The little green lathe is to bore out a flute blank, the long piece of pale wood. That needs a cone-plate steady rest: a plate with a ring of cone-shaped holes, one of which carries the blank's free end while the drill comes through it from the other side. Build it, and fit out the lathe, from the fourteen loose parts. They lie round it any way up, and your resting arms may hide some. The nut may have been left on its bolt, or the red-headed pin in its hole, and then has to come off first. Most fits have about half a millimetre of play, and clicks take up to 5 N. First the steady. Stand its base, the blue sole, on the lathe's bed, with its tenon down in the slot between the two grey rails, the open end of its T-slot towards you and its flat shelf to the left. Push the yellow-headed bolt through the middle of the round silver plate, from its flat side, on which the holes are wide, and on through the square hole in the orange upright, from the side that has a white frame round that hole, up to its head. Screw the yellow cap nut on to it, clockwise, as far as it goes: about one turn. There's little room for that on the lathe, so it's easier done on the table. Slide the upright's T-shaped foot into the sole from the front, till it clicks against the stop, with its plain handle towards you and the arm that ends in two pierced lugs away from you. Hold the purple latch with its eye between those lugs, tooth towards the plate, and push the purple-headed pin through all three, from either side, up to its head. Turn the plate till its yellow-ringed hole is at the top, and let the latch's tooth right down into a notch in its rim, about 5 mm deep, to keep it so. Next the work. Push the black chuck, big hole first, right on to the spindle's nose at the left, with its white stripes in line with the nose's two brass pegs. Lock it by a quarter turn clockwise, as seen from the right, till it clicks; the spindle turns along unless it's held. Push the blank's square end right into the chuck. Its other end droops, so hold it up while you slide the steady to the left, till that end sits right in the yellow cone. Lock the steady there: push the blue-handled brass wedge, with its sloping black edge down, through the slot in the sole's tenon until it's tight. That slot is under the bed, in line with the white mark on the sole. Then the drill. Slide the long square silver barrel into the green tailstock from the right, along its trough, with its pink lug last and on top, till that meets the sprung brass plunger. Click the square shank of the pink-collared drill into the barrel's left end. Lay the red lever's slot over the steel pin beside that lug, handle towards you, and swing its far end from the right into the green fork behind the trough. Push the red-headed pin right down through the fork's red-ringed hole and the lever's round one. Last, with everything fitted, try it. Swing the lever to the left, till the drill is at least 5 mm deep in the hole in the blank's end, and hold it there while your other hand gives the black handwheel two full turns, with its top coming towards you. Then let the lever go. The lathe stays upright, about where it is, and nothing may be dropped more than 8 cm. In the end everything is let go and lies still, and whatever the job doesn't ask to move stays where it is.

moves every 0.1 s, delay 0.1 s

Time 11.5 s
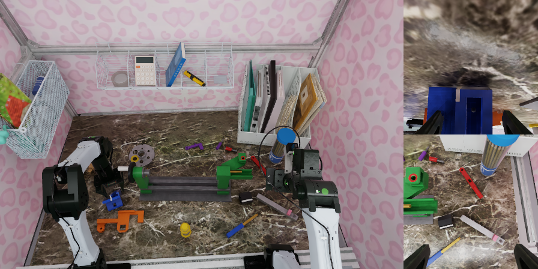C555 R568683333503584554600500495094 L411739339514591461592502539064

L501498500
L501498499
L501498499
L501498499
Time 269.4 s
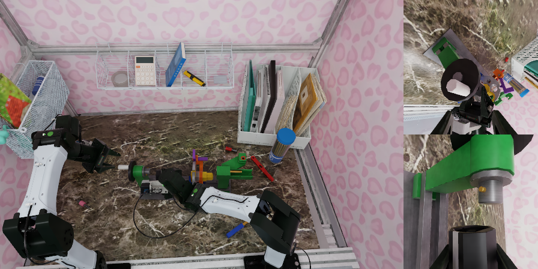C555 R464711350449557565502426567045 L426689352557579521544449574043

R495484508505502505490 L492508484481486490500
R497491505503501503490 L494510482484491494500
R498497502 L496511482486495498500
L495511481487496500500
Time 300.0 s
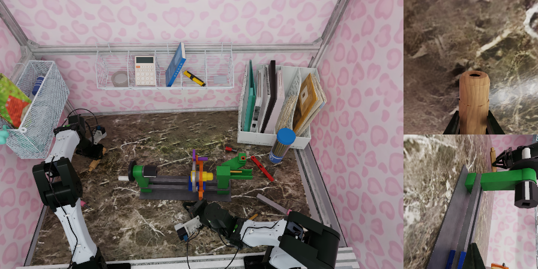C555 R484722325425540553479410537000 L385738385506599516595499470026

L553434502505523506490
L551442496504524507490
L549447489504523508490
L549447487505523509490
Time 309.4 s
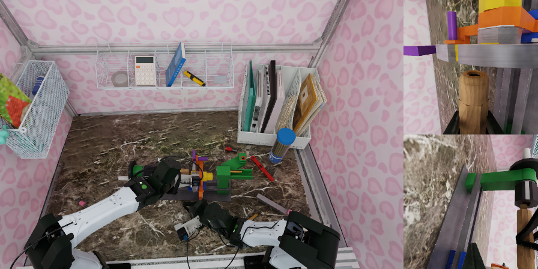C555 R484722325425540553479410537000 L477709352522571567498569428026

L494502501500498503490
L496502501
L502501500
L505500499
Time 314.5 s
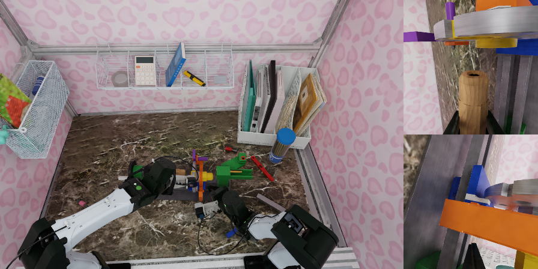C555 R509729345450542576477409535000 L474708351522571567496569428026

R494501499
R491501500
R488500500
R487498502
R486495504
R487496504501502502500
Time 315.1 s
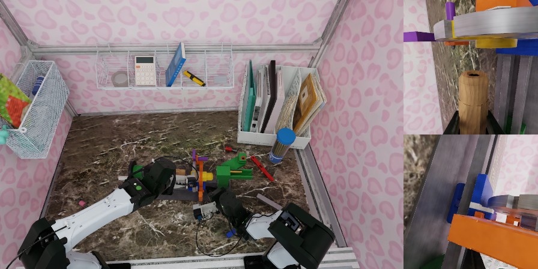C555 R507730344451543576475410535000 L474708351522571567496569428026

R484495503500502503500
R482494502500500503500
R479492502500499504500
R481492501500499504500
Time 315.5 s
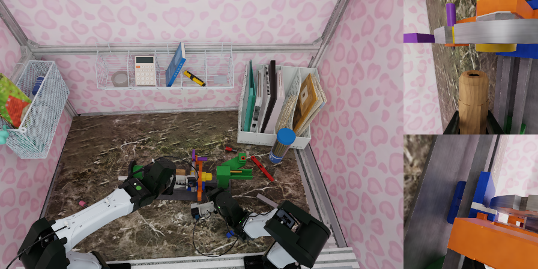C555 R506731345454543577475410535000 L474708351522571567497569428026

R480493501500499505500
R480493501500498505500
R481493501500498505500
R479491500501497505500
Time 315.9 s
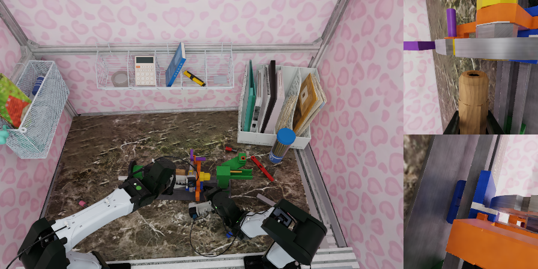C555 R504731346455544578475410536000 L474708351522571567497569428026

R477491499501497505500
R478491499501497505500
R480491499500497505500
R483491499500497505500
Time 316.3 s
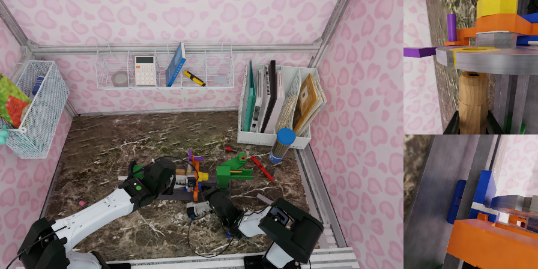C555 R503731346455543578475410535000 L474708351522571567497569428026

R483491499500497505500
R484491499500497505500
R484491499500497505500
R485492499500497505500
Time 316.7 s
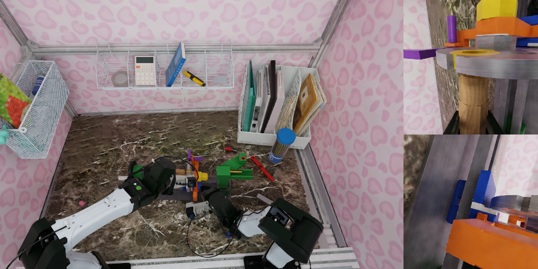C555 R502731346455543578475410536000 L474708351522571567497569428026

R489493500501497504500
R493495500501498503500
R496497500
R497497500
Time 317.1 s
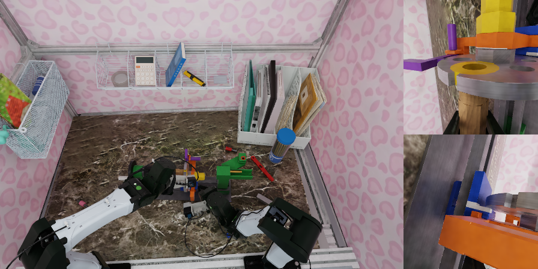C555 R499730345453543577477410536000 L474708351522571567497569428026

R497497500
R498497500
R499497500
R499497500
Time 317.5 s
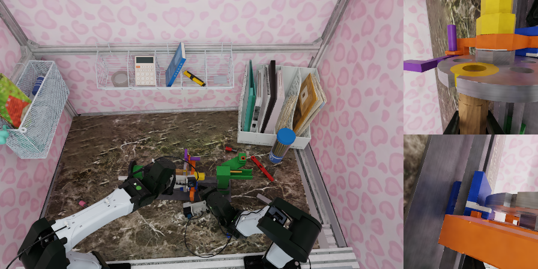C555 R499730345452542577477409535000 L474708351522571567497569428026

R499498500
hold
hold
hold
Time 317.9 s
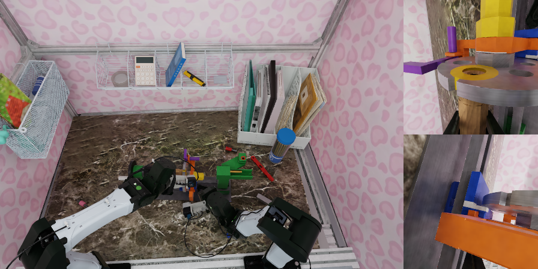C555 R498729345451541577478409535000 L474708351522571567497569428026

hold
L500500501
L500499502501498500490
L499499503
L499498504501497500490
L499498504501497500490
L499498505501496500490
L499499505501496500490
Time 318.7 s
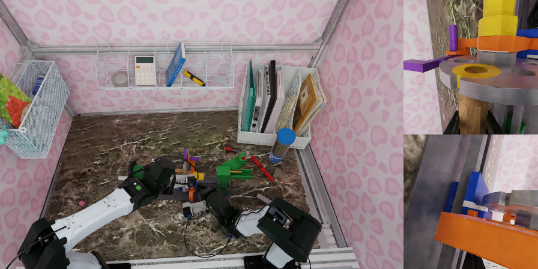C555 R498729345451541577478409535000 L473708351522571567498569428026

L499499504501497500490
L499500504
L499500504
L499500504
L499500504
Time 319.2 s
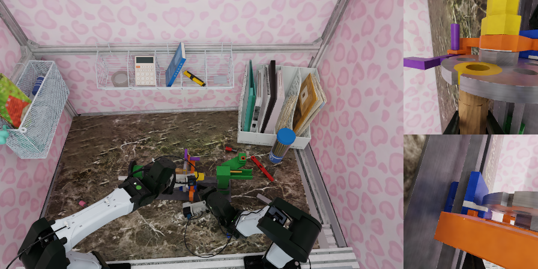C555 R498729345451541577478409535000 L473708352521571567500569428026

L499500503
L499500502
L499500502
L499500502
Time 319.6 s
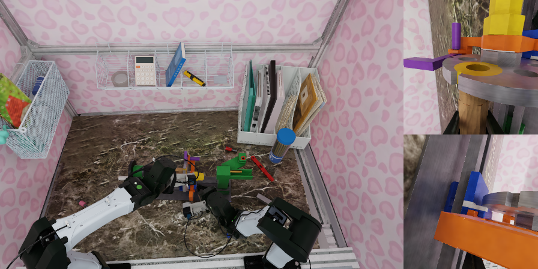C555 R498729345451541577478409535000 L473708352520571568501569428026

L499500502
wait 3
L499500500501501501490
L499501499500502502490
R500501500 L499501499500502502514
R499501500 L499501499500502502505
R498501500 L499501499500502501516
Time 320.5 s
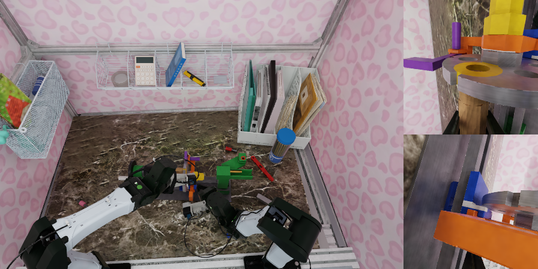C555 R498729345451541577478409534000 L473708352519570568500570428030

R497501500 L502502497499503500508
R496501500 L503502496498503499506
R496501501 L504503496498503498500
R496501501 L505503495498503498500
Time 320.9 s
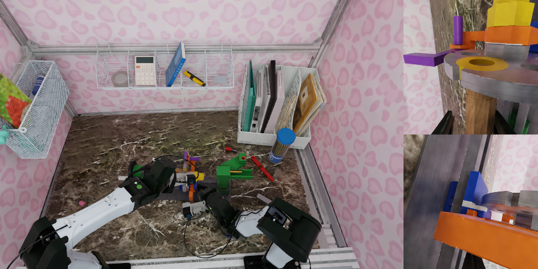C555 R498729345452541578478409534000 L472708353517570569499571429042

R496501501 L504502496498502498500
R496501501 L503502496
R496501501 L503502497
R496501500 L502502497
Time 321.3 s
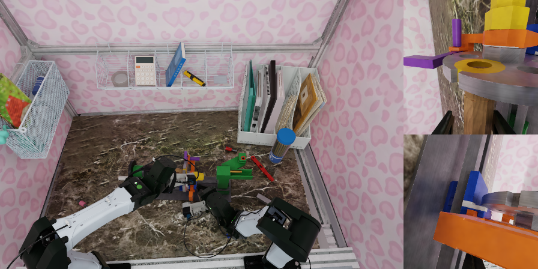C555 R498729345452541578478409534000 L472708353519570569498570429042

R496501500 L500501498
R497501499
R498501499
hold
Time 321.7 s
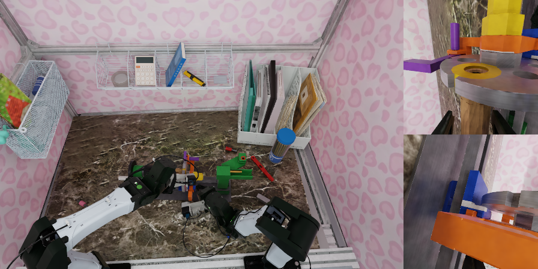C555 R497729346452541578478409534000 L473708352520571568498569428042

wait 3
R499501499
R498501499
R498501499
hold
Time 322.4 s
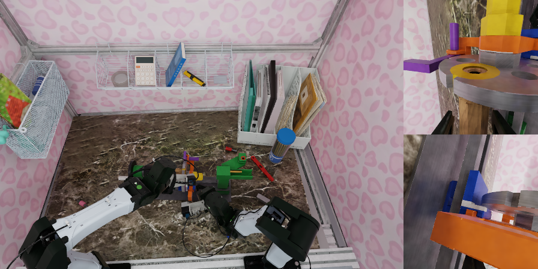C555 R497729346452541578478409534000 L473708352520571568498569428042

R504501499
R510501499
R512498493
R515495486
R519493482
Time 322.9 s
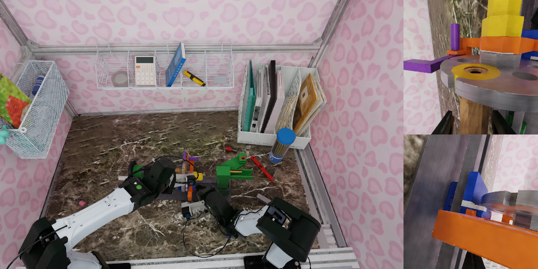C555 R497728345450541576478409534000 L473708352520571568499569428042

R522495481500503498500
R528510479492507492500
R531523476485510486500
R538531481481515481514
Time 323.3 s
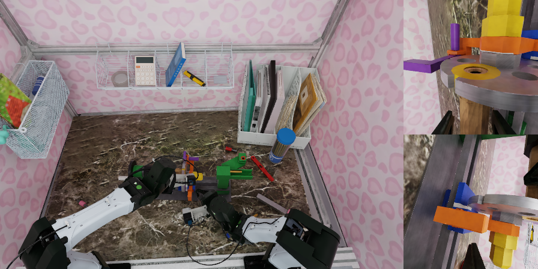C555 R497723337444540573480408534000 L473708352520571568499569428042

R543535487480517478507
R551534493480520477507
R558531494480521476500
R564525494481521476508
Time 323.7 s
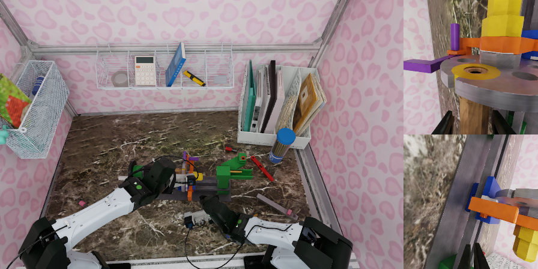C555 R502728333457560568471420552007 L473708352520571568499569428042

R568520496482522477506
R574516495482522477510 L499493493
R575514492482522478507 L497486486
R575510489481521480510 L493480481
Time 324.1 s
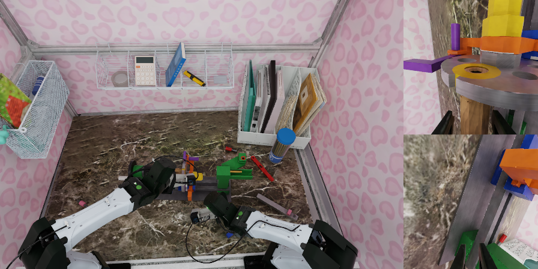C555 R515731333478576561469435570018 L472707351520571568499570428042

R574507485481520481507 L492478478
R558507485485515485500 L492486485
R553505483486513487507 L500490479496498499500
R551504482485513488507 L509490472492497496500
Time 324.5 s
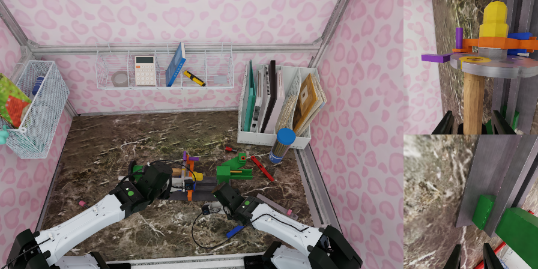C555 R529731332496586551476450583028 L472702345522570568499570428042

R551501483486514489500 L514487468491497493500
R550499482486514491507 L520491468490494490500
R550500478485514492507 L522500469489491488500
R548500477485514492500 L523508471489491489500
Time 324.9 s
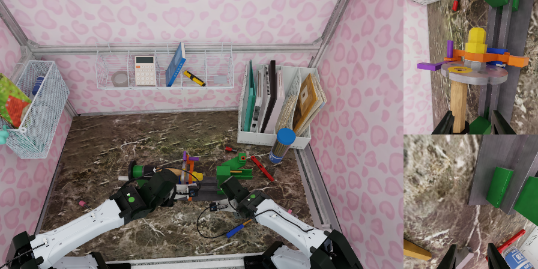C555 R539730330505591540485461591037 L478700335527573563505564423042

R545499475485513493507 L524514474489490489500
R542498474484512495506 L526519476489489490500
R541498473484513496500 L527524477488489490500
R539497472484512497500 L529527477489488489500
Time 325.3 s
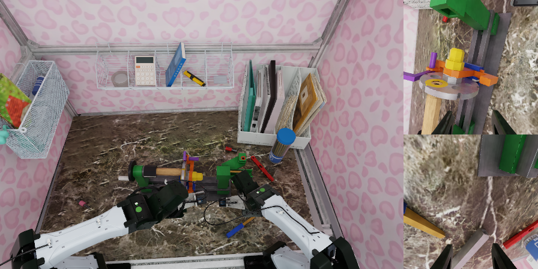C555 R549729328510595529499471596044 L486702326533576557518554418042

R536498471484511498500 L529528478490488488500
R534497470485510499500 L530529477491488488500
R532497470485510500500 L530529478492488487500
R529497470486510501500 L530528479492488486500
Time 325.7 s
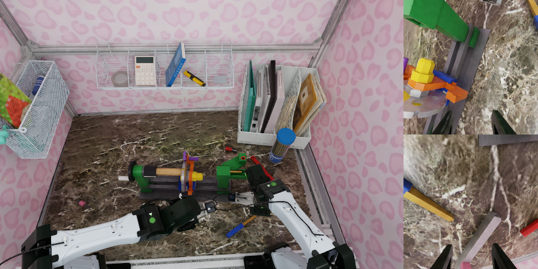C555 R557727325509598518514481597044 L496710317537577551530542415042

R527497470486510502500 L529527481493488486500
R525497471487510504500 L530526481492489485500
R524497473487511506500 L531526480492490484500
R521498474488510506500 L528524482493491485500
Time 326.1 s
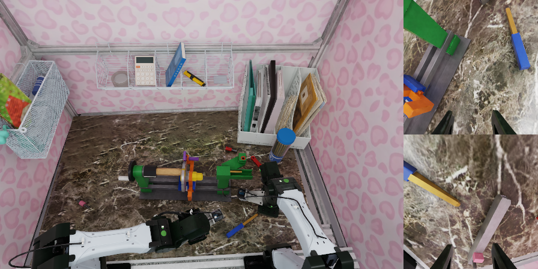C555 R563726322505599510529489595044 L505718309544576548542530414042

R519499477490510508500 L530524481492492484500
R518501479491510509500 L533523480492492483500
R516502481492508508500 L530521483493493484500
R518505489495507509500 L530522486493495485500
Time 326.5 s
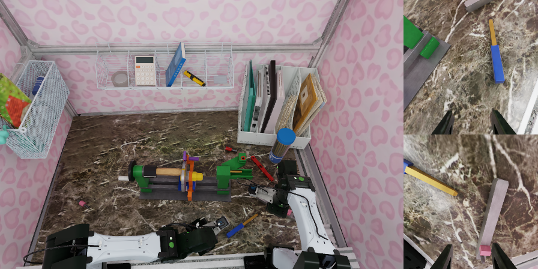C555 R570724321496600507544495590044 L513726301553572545551516415042

R519508494497507509500 L527521491494496487500
R521509497499507509500 L527521493494497488500
R514507496499503506500 L520516494496498492500
R509509497499500503500 L513510495497499495500
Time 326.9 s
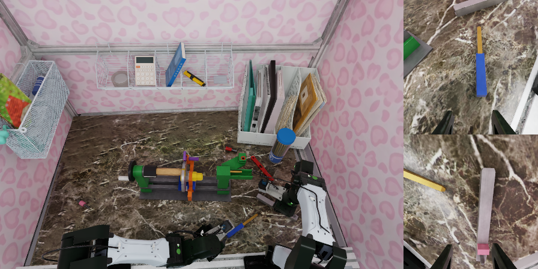C555 R576726323487599509554499584044 L521731299560568543556504417042

R507511496498499502500 L507506497
R507513495497499501500 L504507498
R507514493497500501500 L502509498
R506513491497500500500 L501510498
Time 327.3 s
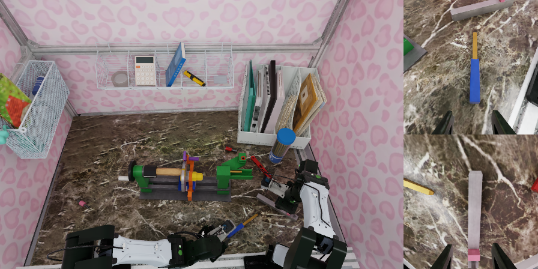C555 R577727327484598513554497584044 L523731298563565543557500418042

R506514489496500500500 L500510498
R505516486494500501500 L500507499
R505517485494501501500 L500503499
R503516483493501501500
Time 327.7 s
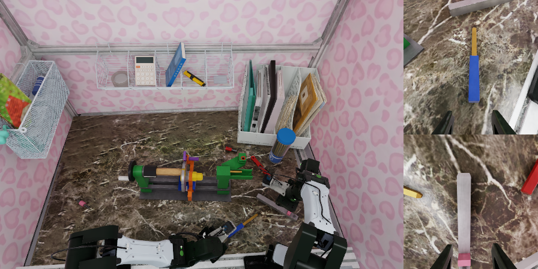C555 R579729330484597517555495583044 L523733298562566543556501417042

R502513482493500501500
R501512481493500501500
R501511479492500501500
R500510479492500501500
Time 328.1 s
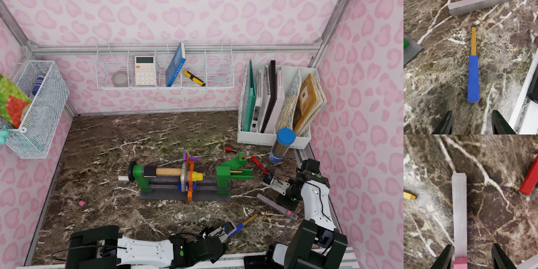C555 R579730331484597518555494583044 L523733298562566542556501417042

R500510478492500501500
R500510478492500500500
R499509480492499500500
R499506485494499500500
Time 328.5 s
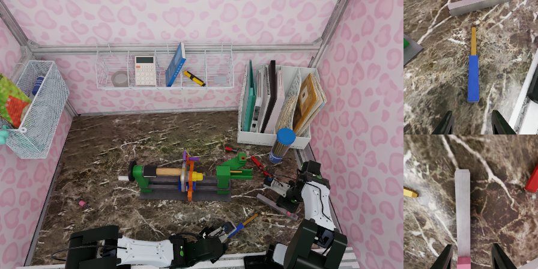C555 R579731329483597515556496583044 L523733298562566542556501417042

R501502491496500499500
R501501494
R501501497
hold
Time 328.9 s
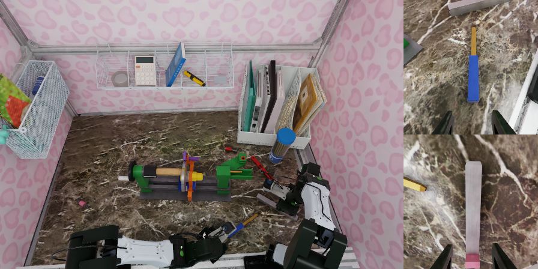C555 R579732326484598511555500583044 L523733298562566542556501417042

hold
hold
hold
R499508503 L506508504
R498515505 L510514507501500499500
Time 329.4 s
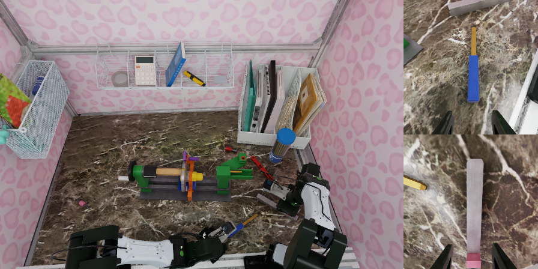C555 R579733325484598510555500583044 L523734298562566542556501417042

R498519507501500500500 L513517509
R499515509 L514508508
R500512510 L515500509501501496500
R499511510503500499500 L516496510501500495500
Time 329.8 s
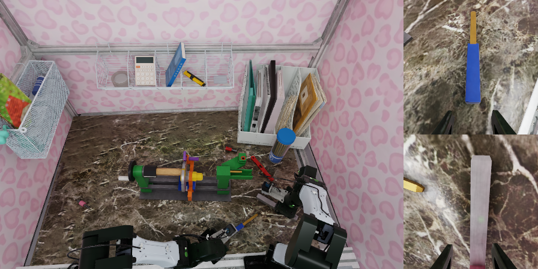C555 R579738325483598509555502584044 L524742298560569542556503417042

R499512509 L515497509501500496500
R498511508 L512500508501500497500
R499508508 L510498507
R499507508 L510497507501500497500
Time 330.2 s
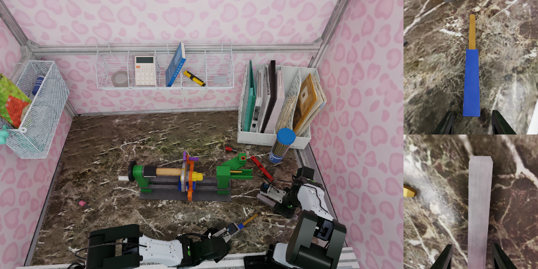C555 R578741325483598509554501584044 L527744299561567542556502417042

R499508507 L510497508501500497500
R498510507 L511499508501500497500
R499507506 L509498508
R499504506 L507497507
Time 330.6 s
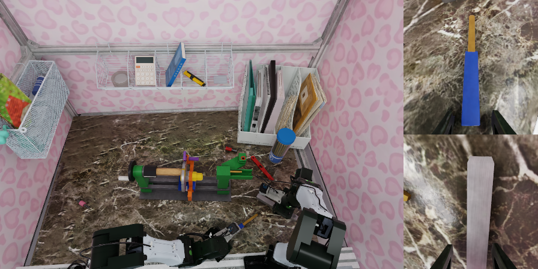C555 R578743326483598510554501584044 L528745300562566543556502417042

R500502506 L504497505
R500501505 L503497505
R499501505 L503497505
R499501504 L503497505
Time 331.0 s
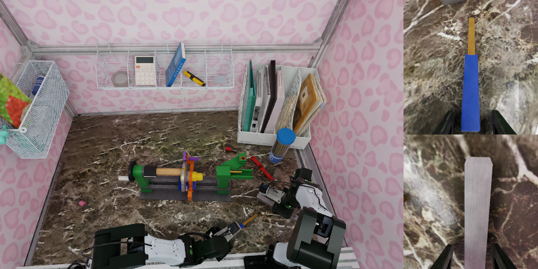C555 R578744326484598510554500584044 L529745301562566543556502417042

R499501504 L503498503
R500501503 L502498501
hold
hold
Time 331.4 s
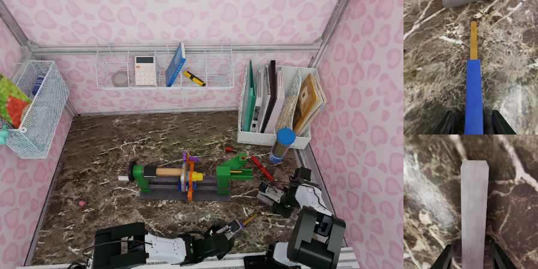C555 R578744327484598511555500584044 L530744302562565543556502417042

hold
hold
R500499500500500501460 L500499499500500500460
R500499500500500501460 L500500499500500500460
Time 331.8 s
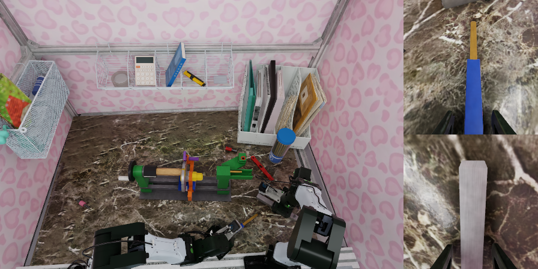C555 R578744327484598511555500584035 L530744302562566543556502417031

R499499500500500501475 L500500500500500500481
R500499500500500500480 L500499500500500500485
R500499500500500500480 L500500500500500500485
R500499500500500500480 L500500500500500500485
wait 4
L500488500
L501477500
L493465498499496502490
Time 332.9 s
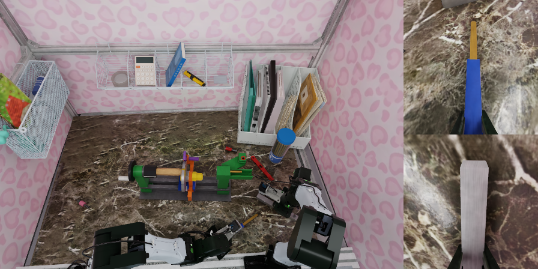C555 R578744327484598511555500584020 L530744302562566543556502417016

L484454497499492503490
L480446497499489502490
L474445498501484502490
L468451499502481503490
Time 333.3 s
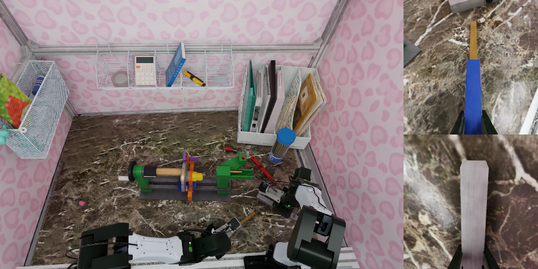C555 R578744327484598511555500584020 L526734301557570544559503419016

L465463501503481504490
R500487501 L459466502505477504490
R500474501 L455464503507474503490
R504463500502494500490 L454461502510472500490
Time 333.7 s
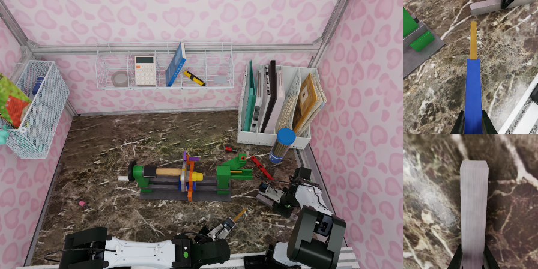C555 R578743327483598510555501584020 L518725298545572552570507429016

R508457496502489500490 L454459503512470497490
R509460500500483502490 L456466504514471494490
R509463507498479503490 L459473504515471493490
R504475508498481504490 L467478506513477493490
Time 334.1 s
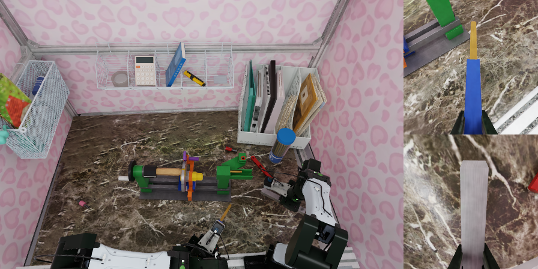C555 R581729330484598512548497588020 L508718295532569565584512446016

R501477511497482504490 L473485505513479491490
R498476511496482504490 L476494503513480490490
R499472516497483503490 L478501501513481491490
R496472518498482502490 L477515500511482492490
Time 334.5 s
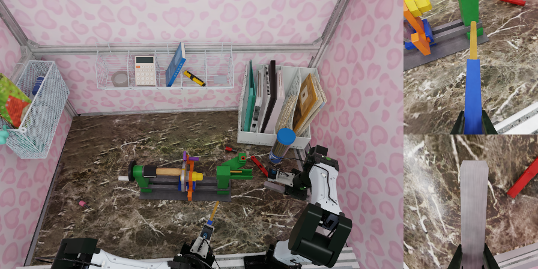C555 R584720337481598508533499594020 L502717293524562575592509463016

R490473514497481502490 L475523502509482491490
R488475512497482501490 L473527503509482491490
R484480509497484500490 L469531505507484494490
R481486505496485500490 L468532507506485496490
